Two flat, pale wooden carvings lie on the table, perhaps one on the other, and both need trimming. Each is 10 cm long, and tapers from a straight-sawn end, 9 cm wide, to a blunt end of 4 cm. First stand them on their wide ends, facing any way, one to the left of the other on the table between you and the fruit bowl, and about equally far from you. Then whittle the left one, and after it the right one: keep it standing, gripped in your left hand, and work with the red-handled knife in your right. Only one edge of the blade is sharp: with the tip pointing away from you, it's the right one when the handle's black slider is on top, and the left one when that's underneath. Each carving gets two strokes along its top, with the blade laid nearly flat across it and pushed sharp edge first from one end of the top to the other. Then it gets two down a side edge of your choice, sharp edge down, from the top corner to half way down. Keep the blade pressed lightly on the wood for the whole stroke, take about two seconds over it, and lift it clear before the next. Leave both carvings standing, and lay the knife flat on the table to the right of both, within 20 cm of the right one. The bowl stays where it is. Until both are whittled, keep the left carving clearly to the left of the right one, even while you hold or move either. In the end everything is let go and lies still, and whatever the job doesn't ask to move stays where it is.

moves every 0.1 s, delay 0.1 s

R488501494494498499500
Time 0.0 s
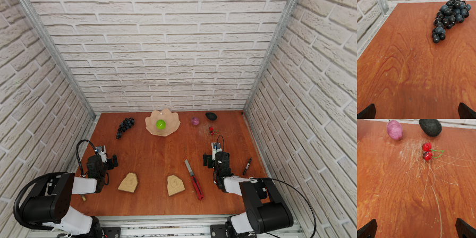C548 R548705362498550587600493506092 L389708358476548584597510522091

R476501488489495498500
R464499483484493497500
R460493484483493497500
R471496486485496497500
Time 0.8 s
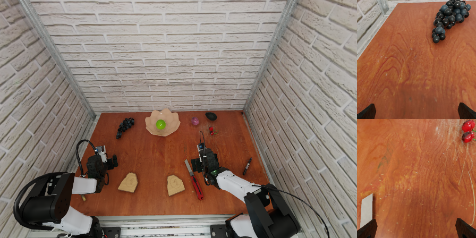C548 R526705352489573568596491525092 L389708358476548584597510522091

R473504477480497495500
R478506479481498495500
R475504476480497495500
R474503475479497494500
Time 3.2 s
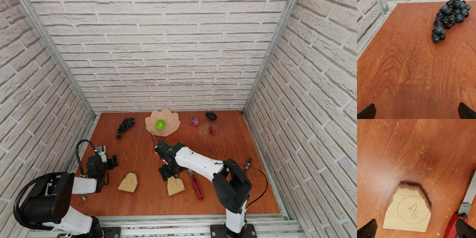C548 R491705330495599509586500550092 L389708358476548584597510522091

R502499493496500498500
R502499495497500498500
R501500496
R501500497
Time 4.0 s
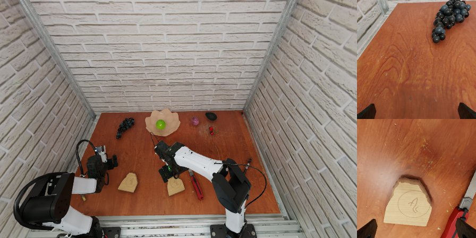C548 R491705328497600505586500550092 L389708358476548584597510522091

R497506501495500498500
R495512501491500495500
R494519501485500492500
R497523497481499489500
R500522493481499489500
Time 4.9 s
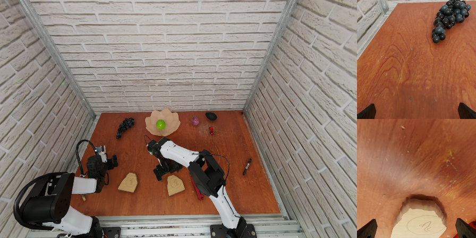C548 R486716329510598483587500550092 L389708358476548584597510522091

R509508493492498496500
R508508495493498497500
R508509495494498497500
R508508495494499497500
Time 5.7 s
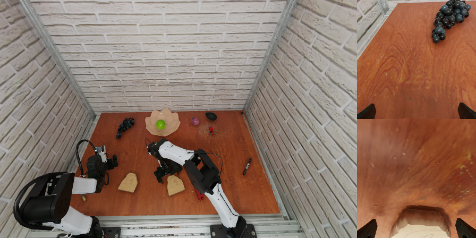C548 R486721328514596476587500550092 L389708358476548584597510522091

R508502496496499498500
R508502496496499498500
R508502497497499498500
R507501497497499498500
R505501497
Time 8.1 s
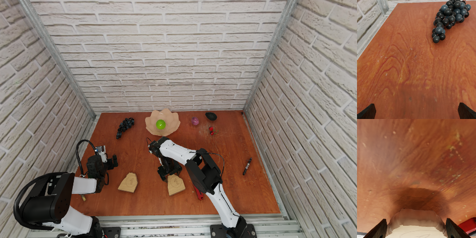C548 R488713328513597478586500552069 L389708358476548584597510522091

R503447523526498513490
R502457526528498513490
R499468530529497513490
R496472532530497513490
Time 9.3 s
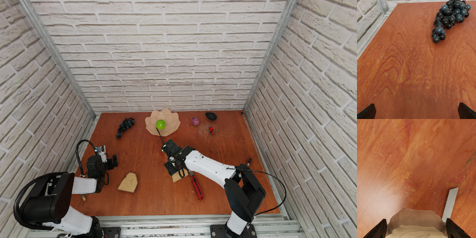C548 R492701342483591537581492557069 L389708358476548584597510522091

R483450545539499521490
R485449544539499521490
R486451543539500521490
R485452543540500522490
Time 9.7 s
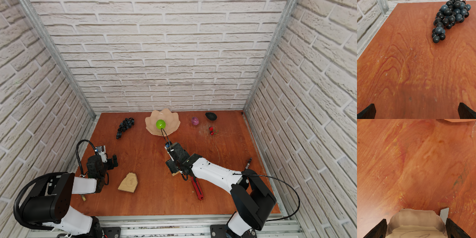C548 R492699349472578556581488558069 L389708358476548584597510522091

R485455542539500522490
R485455539537501522490
R485455537534501521490
R485457531528501518490
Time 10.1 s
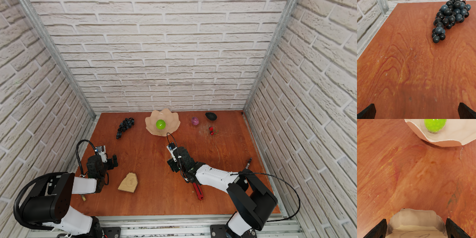C548 R491700355463561570581485557069 L389708358476548584597510522091

R488459526525502517490
R489459523523502516490
R491463521522502515490
R492467520521502515490
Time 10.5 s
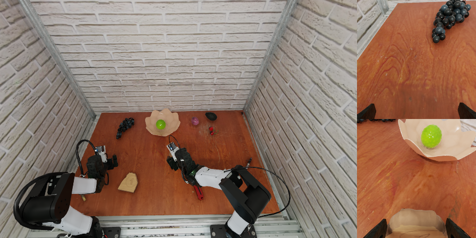C548 R489700359459551575582484555069 L389708358476548584597510522091

R493467519521502515490
R493464517519502514490
R494460515518501513490
R494460512515501512490
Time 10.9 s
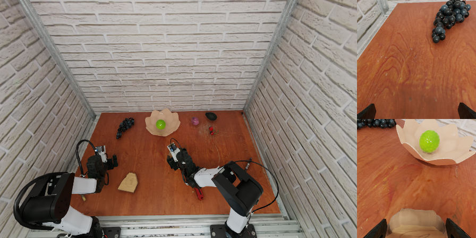C548 R489702361457545579582483554069 L389708358476548584597510522091

R495462511514502511490
R495464510513502510490
R495466509512502510490
R495468508511501509490
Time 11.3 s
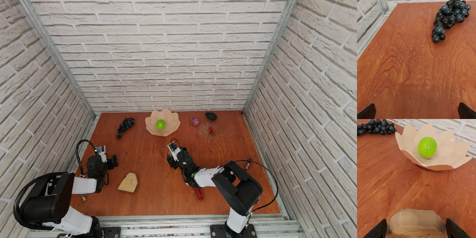C548 R488699362456541580583483553069 L389708358476548584597510522091

R496472506510501508490
R497476505508501507490
R498480504506501505490
R498484503505501504490
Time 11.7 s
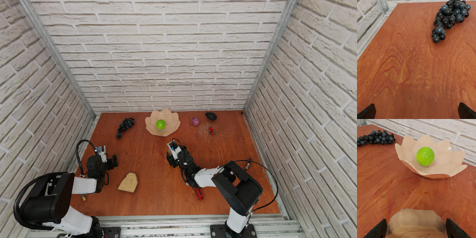C548 R488695363455535583584484552069 L389708358476548584597510522091

R498488502503500503490
R499490501502500502490
R499493501
R499496500
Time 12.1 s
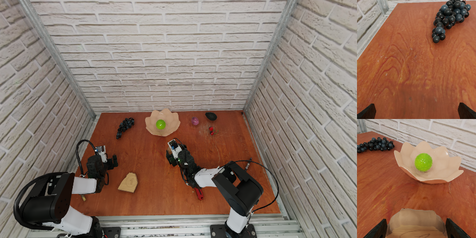C548 R488693364455531584585485551069 L389708358476548584597510522091

hold
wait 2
R498510500
R497516500
R497517500
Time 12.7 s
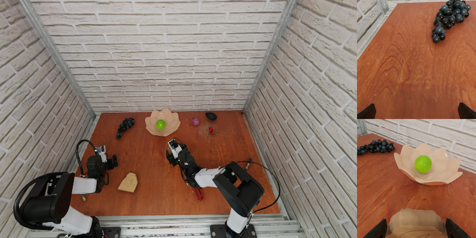C548 R487692364455530584585485551069 L389708358476548584597510522091

R499524500
R499524499
R499524499
R500524498
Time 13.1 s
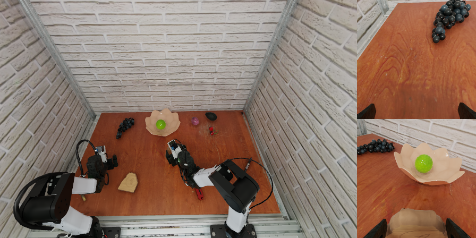C548 R487695365455530584585485551069 L389708358476548584597510522091

R500521497
R501520497
R501520497
R501523497
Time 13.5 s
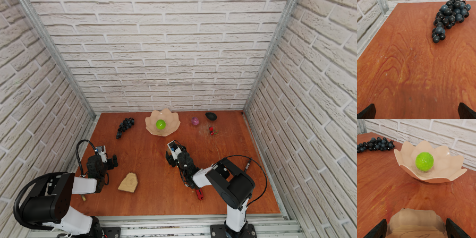C548 R486697365455529584585485551069 L389708358476548584597510522091

R501522496
R501519496
R501515496
R501514497
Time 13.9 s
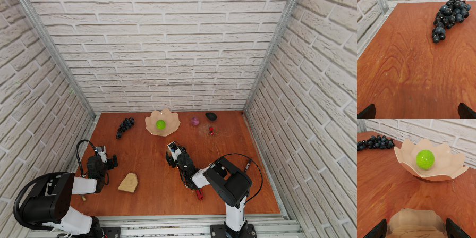C548 R486699365455529584585485551069 L389708358476548584597510522091

R501515497
R502514497
R501509498
R500503499
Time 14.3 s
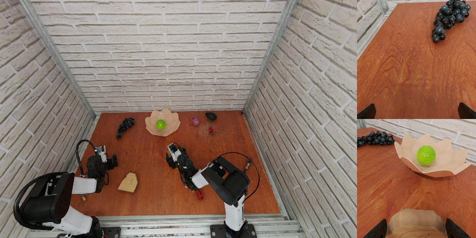C548 R487702364455531584585485551069 L389708358476548584597510522091

hold
R500502499
hold
hold
R500502500
R500502500
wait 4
R500501500499500500524 L507502496495501499500
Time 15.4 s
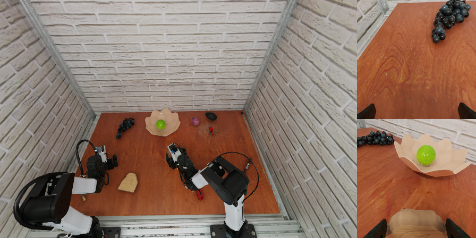C548 R487702364455531584585485551069 L389708358476548584597510522091

R499500500499500500524 L514504491490503498500
R499500499499500500521 L523504487485504497500
R499500500 L527502485482504497500
R504495491 L528505482478503497500
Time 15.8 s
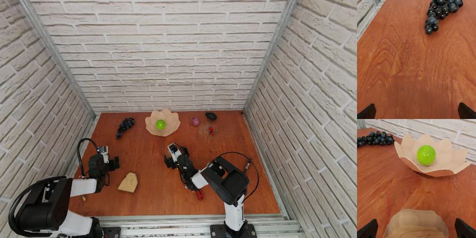C548 R486702364455531584585485551091 L396708356481557580598510516091

R509491483 L526511476475502497500
R519487476499502500500 L525513471473502497500
R526478477500504501500 L524512468472502497500
R535480487500508502500 L522508468473501498500
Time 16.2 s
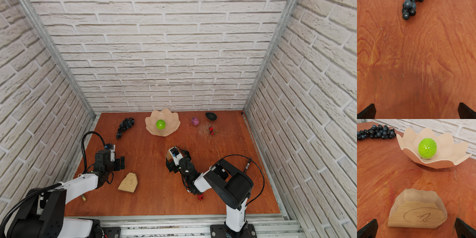C548 R491702357456534583585485551091 L406710352488573567599509508091

R542488495498510502500 L520505470475501498500
R542497501496511501500 L517505472479500499500
R546502504495512500500 L515504472480500499500
R546502505495512500500 L515504473481500499500
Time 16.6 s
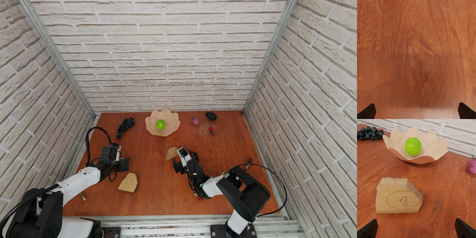C548 R503700356463535586589488543091 L413709346491585552600508504091

R548502505495512501500 L516502475480501498500
R534501503496509501500 L511503479484500499500
R533501502496508501500 L512504478483500499500
R535502502495508501500 L513504475482501499500
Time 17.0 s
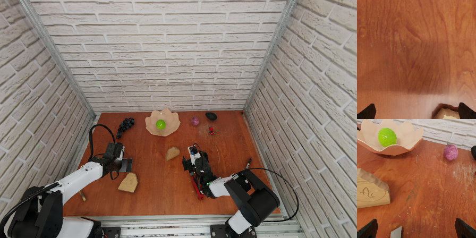C548 R516702358474539588594489532091 L417708343494591542600506501091

R545502503495511501500 L517502475481501498500
R534501502496508501500 L512501479485501499500
R531502501496507501500 L512501477484500499500
R532504501495507501500 L512501476483500500500
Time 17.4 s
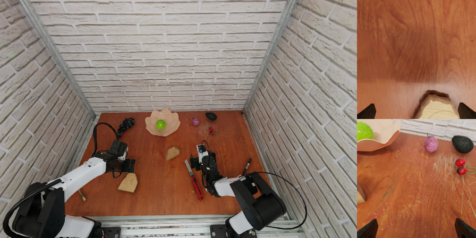C548 R528703360484542589597491522091 L422708339496595531600504498091

R537503502495508501500 L514500476483501499500
R532501501496507501500 L512500477484501500500
R524501499496505501500 L508501477485500500500
R519501499497504501500 L506502479486500500500
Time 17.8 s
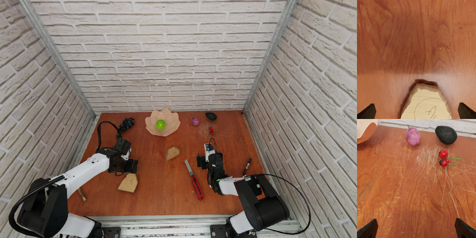C548 R539705362493546588599492512091 L427707337499598521600502496091

R517500499497503501500 L505501481487500500500
R514498500498503501500 L504501482489500501500
R512497500 L504500484490500501500
R509495501499502501500 L503501485491500501500
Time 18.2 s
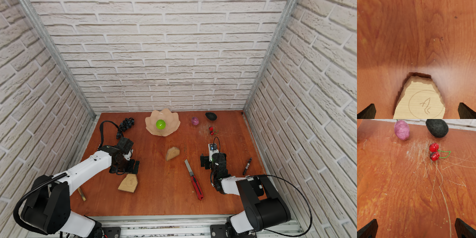C548 R544707361497549587599492508091 L429706334500599515600501495091

R510494501 L502501486491499501500
R509494502500502501500 L502501486491499501500
R509493503 L502500486491500501500
R506492503 L501500487492500501500
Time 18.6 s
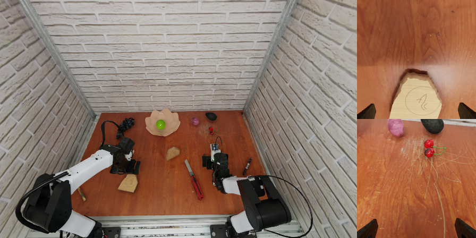C548 R547707361499551586600492506091 L430706334500599512600500495091

R503492503 L499501488493500501500
R501492502 L499501488494500502500
R501492502 L498502489494500502500
R501492502 L499501491495499502500
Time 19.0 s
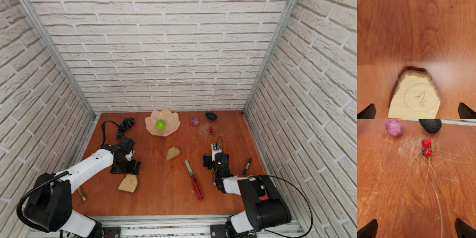C548 R548707361499551586600493505091 L430706332500600509600500494091

R501492502 L498501494497499501500
R501492503 L499500496
R500494503
R500496503
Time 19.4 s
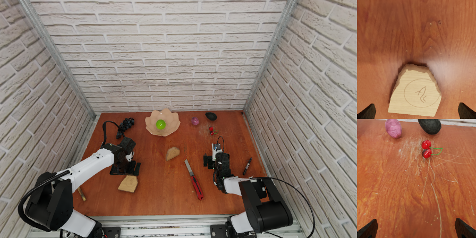C548 R548706361498550586600494506091 L430706331499600506600501495091

R499497502
R500497502
R500498501
hold
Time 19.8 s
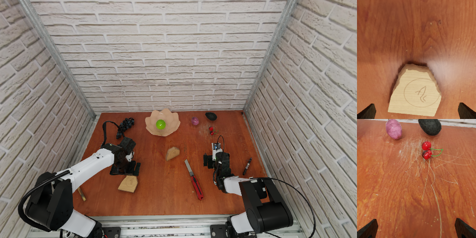C548 R548706362498550587600494506091 L430706331499600506600501495091

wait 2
L500504500495500500500
L500509501489500501500
L500514502483500501500
L500518501479501501500
L497519498479501501500
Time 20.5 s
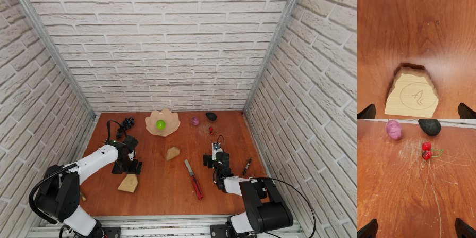C548 R548706362498550587600494506091 L432710332499600495600501496091

L496518495480501501500
L496512493485502501500
L496510492488502501500
L496509492490501500500
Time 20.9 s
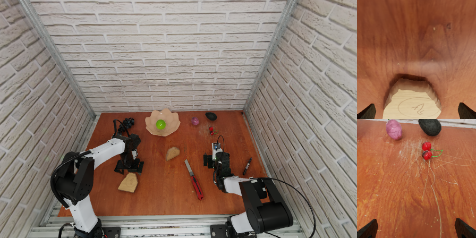C548 R548706362498550587600493506091 L432714332498598480600501495091

L496510493491501500500
L495510494492501500500
L495510495492501501500
L496510495493501501500
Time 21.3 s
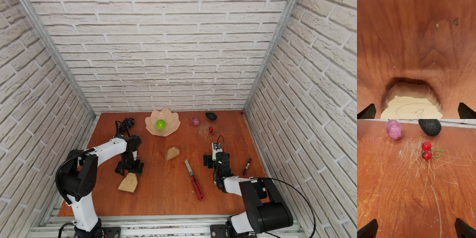C548 R548706362498550587600493506091 L432717332498597476600501495091

L496511495493501501500
L495509494493501500500
L496506495494501500500
L496504496495500500500
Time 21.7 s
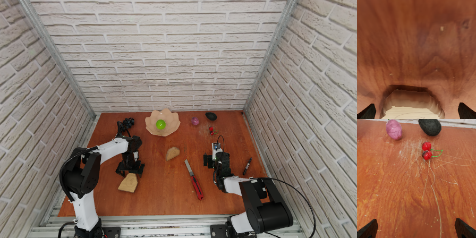C548 R548706362498550587600493506091 L432719331497596472600501495091

L496503497496500500500
L495503496496500500500
L495503496496500500500
L496502496497500501500
L498501497
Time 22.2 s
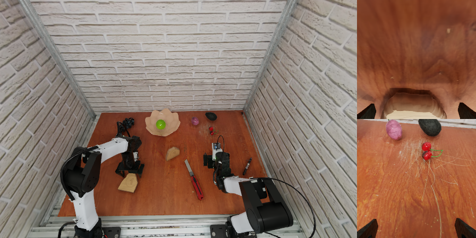C548 R548706362498550587600494506091 L431720331498596470600501495091

L499500498
hold
hold
hold
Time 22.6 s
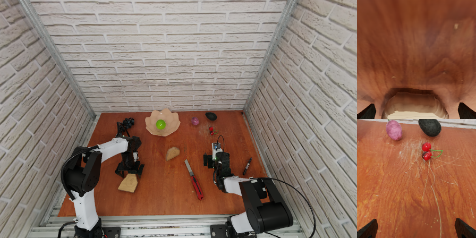C548 R548705362498550587600494506091 L431720330498595469600501495091

hold
L500500500500501500460
L500500500500501500460
L500500500500500500460
L500501500500500500460
